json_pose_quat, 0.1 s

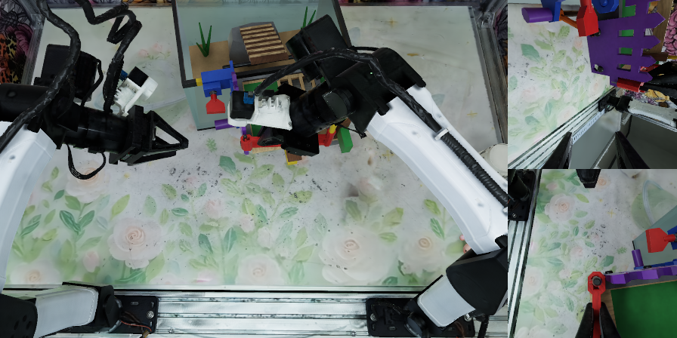R 274 -3 239, -1 61 -80, 100 4 2, 7. L 260 146 238, 5 -79 -61, -2 -61 79, 41. Camera -1 3 844, 34 2 -94, 1 -100 -2
{"right": {"position": [0.274, -0.003, 0.239], "rotation": [0.224, -0.654, -0.686, -0.227], "gripper": 0.007}, "left": {"position": [0.260, 0.146, 0.238], "rotation": [0.439, 0.898, 0.003, 0.029], "gripper": 0.041}}

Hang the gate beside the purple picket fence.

{"right": {"position": [0.278, -0.002, 0.239], "rotation": [0.237, -0.608, -0.729, -0.208], "gripper": 0.000}, "left": {"position": [0.260, 0.146, 0.237]}}
